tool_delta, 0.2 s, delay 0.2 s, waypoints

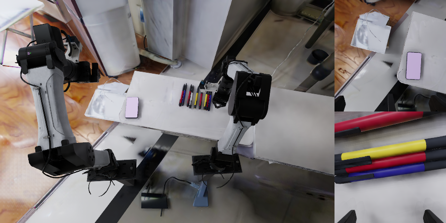R 252 806 478, -1 100 -2, 40 3 92, 74. L -306 537 423, -1 88 47, 100 -2 4, 94. Camera 841, -1 89 46, 100 1 0

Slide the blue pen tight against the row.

R496502514499499477501 L500500500500500500501
